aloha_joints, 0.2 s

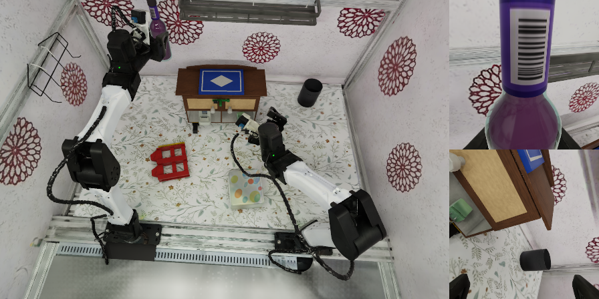R joints 32 81 45 12 28 -51, 389 -147 203, 95 3 -32, 30 -44 85, 93. L joints -3 107 101 2 14 1, 572 227 397, 95 -31 -5, -31 -95 -1, 53. Camera -122 -21 935, 46 1 -89, 5 -100 1
[-0.051, 1.867, 1.768, 0.031, 0.251, 0.020, 0.57, 0.562, 1.407, 0.782, 0.203, 0.497, -0.889, 1.00]

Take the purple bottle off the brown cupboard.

[0.011, 1.929, 1.614, 0.282, 0.199, 0.014, 0.42, 0.621, 1.615, 1.094, -0.044, 0.455, -1.192, 1.00]
